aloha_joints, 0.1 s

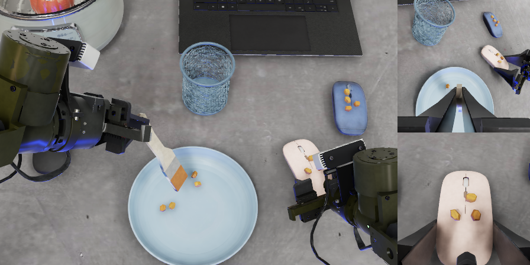R joints 13 81 27 11 -5 -5, 332 -209 26, 65 24 -72, 34 -94 0, 55. L joints -29 82 67 -29 19 -16, 327 54 198, 41 -62 -67, -47 -77 43, 4. Camera 5 3 727, 51 -4 -86, -1 -100 3
[-0.509, 1.433, 1.175, -0.505, 0.340, -0.273, 0.05, 0.231, 1.420, 0.467, 0.190, -0.084, -0.092, 0.62]

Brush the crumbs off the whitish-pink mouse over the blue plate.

[-0.509, 1.433, 1.175, -0.505, 0.340, -0.273, 0.00, 0.261, 1.296, 0.535, 0.002, -0.129, -0.142, 0.50]
